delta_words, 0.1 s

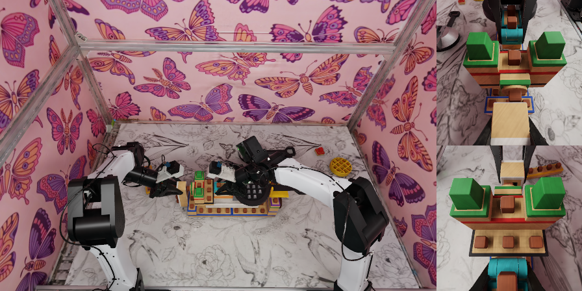R 12 747 433, -73 68 -1, -2 0 100, 31. L -120 753 436, 83 56 0, 0 1 -100, 31. Camera 879, 1 77 64, 100 -1 0

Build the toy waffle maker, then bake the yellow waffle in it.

R right 1 away 2 cw 1 close 15 L right 0 tipaway 0 close 15
